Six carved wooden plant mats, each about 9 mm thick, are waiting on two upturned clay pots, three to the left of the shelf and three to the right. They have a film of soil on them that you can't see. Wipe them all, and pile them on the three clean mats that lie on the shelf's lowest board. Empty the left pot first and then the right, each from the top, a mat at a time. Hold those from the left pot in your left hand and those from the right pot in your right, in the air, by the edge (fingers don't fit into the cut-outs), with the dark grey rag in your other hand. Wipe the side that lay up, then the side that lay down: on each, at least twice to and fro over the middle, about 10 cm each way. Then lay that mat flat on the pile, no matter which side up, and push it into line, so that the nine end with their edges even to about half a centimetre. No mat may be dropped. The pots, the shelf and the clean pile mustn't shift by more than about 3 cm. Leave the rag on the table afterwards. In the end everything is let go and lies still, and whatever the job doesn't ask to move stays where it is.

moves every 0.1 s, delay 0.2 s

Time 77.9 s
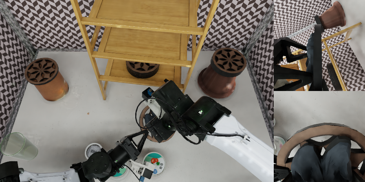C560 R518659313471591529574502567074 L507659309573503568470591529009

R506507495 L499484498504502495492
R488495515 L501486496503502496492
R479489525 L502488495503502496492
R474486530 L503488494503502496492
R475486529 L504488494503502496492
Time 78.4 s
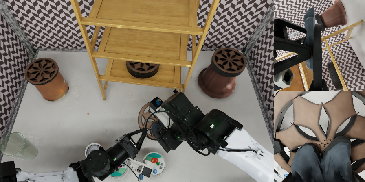C560 R520660312471591529574502567074 L506659310573503568470591529009

R477488526 L504489493503502496492
R478488526 L505490492503502496492
R478489526497500498490 L506490491503502496492
R479490526497500498490 L506491491503502496492
R497503507497500498490 L505490494503502496492
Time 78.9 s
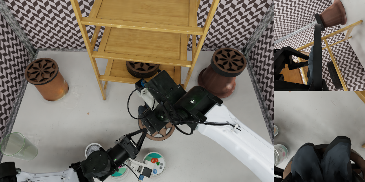C560 R509652323470590530574502568074 L507659309572503569470591529009

R516517486497500498490 L503489497503502496492
R525522476496500498490 L502488498504502496492
R528521473497500498490 L501484499504502495492
R525519475 L500483500505502495492
R523518477 L499484500504502495492
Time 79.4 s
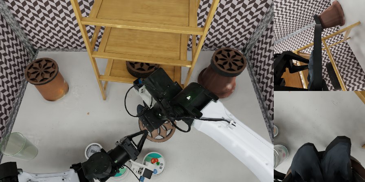C560 R513655318471591529574502568074 L507660308573504569469591528009

R525519475 L498483501504502495492
R525519475 L497482502504502495492
R524518477 L497482502504502495492
R522501479 L497483501504502495492
R519484482 L497484501504502496492
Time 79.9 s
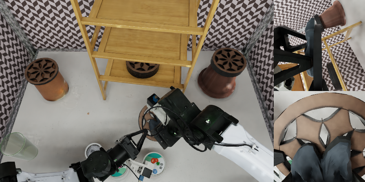C560 R523661308471591529574502567074 L506659309573503568470591528009

R517476483499500499490 L497486501504502496492
R521471479 L495491502501499497492
R525470475499501498490 L493495503499496497492
R528473472499501497490 L491497503497494497492
R532480468498501496490 L485497507495491496492
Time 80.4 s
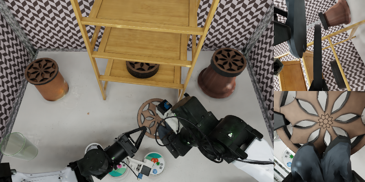C560 R529653302470590530574502567074 L506655310573499568474592530009

R534485466498501496490 L480496510494489494492
R535490465497501497490 L477496512493487494492
R535491464497501497490 L473497514492485492492
R535492464497501497490 L468498517491483491492
R525496474497501497490 L474502514493486494492
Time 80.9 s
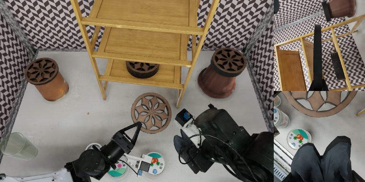C560 R540645290469590532574501567074 L500650313565496576480595523009

R516499484497501497490 L472503515492485493492
R508501493497501497490 L471504516492484492492
R504501498498501497490 L475505513493487494492
R502500499 L475503513494487493492
L477503512495488493492
